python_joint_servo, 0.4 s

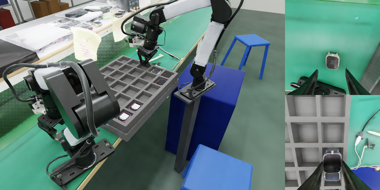R joints 31 80 57 -53 5 16, 248 -174 106, 25 7 -96, 26 -97 0, 41. L joints 2 53 31 -61 -3 -21, 142 327 53, 13 7 -99, 39 -92 -1, 64. Camera -402 403 581, 59 -51 -62, -65 -76 0
right.servo_j([0.546, 1.393, 1.001, -0.929, 0.084, 0.274])
right.gripper.move(0.041)
left.servo_j([0.039, 0.927, 0.544, -1.058, -0.059, -0.359])
left.gripper.move(0.064)

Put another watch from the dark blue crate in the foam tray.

right.servo_j([0.537, 1.395, 0.963, -0.881, 0.076, 0.243])
right.gripper.move(0.035)
left.servo_j([0.106, 0.955, 0.446, -0.920, -0.001, -0.255])
